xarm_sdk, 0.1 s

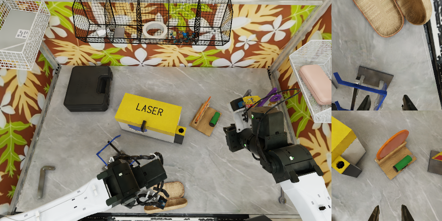R 308 -218 232, 60 22 -77, 34 -94 0, 28. L 139 100 147, 12 8 -99, -91 42 -8, 37. Camera 66 -2 834, 46 -1 -89, 1 -100 1
right.set_servo_cartesian([308.5, -218.3, 232.4, 180.0, -39.5, 20.0])
right.set_gripper_position(252)
left.set_servo_cartesian([138.6, 100.3, 146.9, -175.4, 6.9, -114.2])
left.set_gripper_position(339)

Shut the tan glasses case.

right.set_gripper_position(255)
left.set_servo_cartesian([122.1, 72.6, 152.1, -174.2, 2.1, -103.5])
left.set_gripper_position(340)
